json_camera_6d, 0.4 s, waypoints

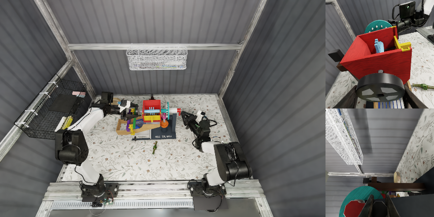R 133 32 863, -51 -67 54, 1 63 78, 16. L -162 17 820, 97 7 23, 3 91 -40, 61. Camera 894, -1 -63 -78
{"right": {"position": [0.133, 0.032, 0.863], "rotation": [0.859, -0.405, 0.314, 0.011, 0.627, 0.779], "gripper": 0.016}, "left": {"position": [-0.162, 0.017, 0.820], "rotation": [0.243, -0.397, -0.885, 0.027, 0.915, -0.403], "gripper": 0.061}}

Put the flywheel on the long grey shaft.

{"right": {"position": [0.130, 0.034, 0.862], "rotation": [0.848, -0.416, 0.327, 0.006, 0.625, 0.780], "gripper": 0.000}, "left": {"position": [-0.156, 0.022, 0.827], "rotation": [0.267, -0.390, -0.881, 0.037, 0.918, -0.395], "gripper": 0.021}}
